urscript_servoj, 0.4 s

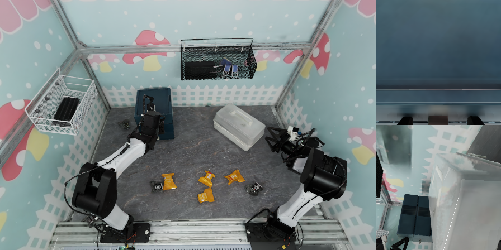R joints -31 106 41 53 -66 68, 413 -373 143, 81 58 -9, 4 -21 -98, 90. L joints -20 92 64 -6 -21 -12, 458 209 184, 84 8 -53, 9 -100 -1, 45. Camera -119 45 883, 63 0 -78, -1 -100 0
servoj([-0.5379, 1.8423, 0.7097, 0.9326, -1.1575, 1.1923]) # right
rq_move(7) # right
servoj([-0.3501, 1.6024, 1.1104, -0.1054, -0.3638, -0.2148]) # left
rq_move(132) # left

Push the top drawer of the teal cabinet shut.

rq_move(6) # right
servoj([-0.3499, 1.5988, 1.1091, -0.0921, -0.3663, -0.2125]) # left
rq_move(135) # left
